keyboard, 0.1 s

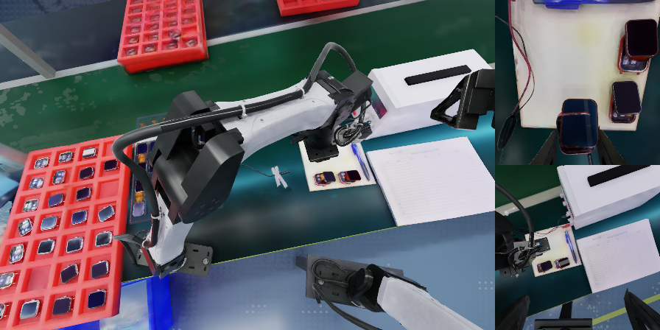R 308 250 171, 8 89 46, 99 -1 -16, 92. L 159 499 238, 22 98 3, 14 0 -99, 37. Camera 547, -7 92 38, 100 7 0

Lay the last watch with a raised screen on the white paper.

L> d1 f10 w1 l1 x10
